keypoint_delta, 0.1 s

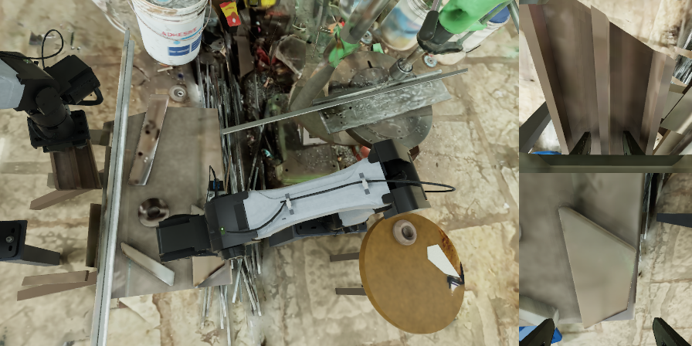R 71 673 77, 2 100 0, 100 -2 6, 92. L -251 724 289, -1 100 -2, 94 2 33, 33. Camera 747, 24 91 33, 97 -25 0

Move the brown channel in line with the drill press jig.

R500500500500500500500500500 L500500500468499489531500511
